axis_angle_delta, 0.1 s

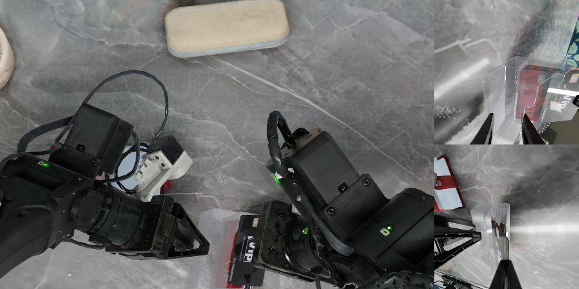R 270 -64 88, 12 38 -92, -26 -88 -40, 5. L 287 25 35, -22 -73 -65, -16 -63 76, 32. Camera 156 1 752, 34 -2 -94, -6 -100 0

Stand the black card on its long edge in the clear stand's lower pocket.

right position: -0.3 0.4 -0.4; rotation: -0.41 0.88 0.25 1.4; gripper: 0.0
left gripper: 3.2
